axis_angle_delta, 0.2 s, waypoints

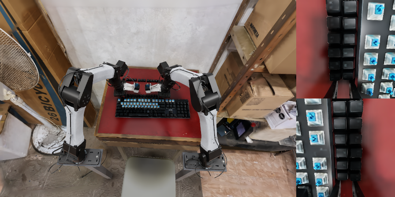R 373 -91 15, -1 21 -98, 100 2 0, 19. L 368 130 14, -1 -21 -98, -100 -3 2, 19. Camera -164 -16 843, 53 0 -85, 3 -100 2

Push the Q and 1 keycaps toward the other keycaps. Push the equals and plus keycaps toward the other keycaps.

right position: 0.1 -4.0 6.0; rotation: 0.73 0.65 0.22 0.7; gripper: 2.0
left position: -0.1 4.0 6.0; rotation: -0.72 0.52 -0.46 0.8; gripper: 2.0
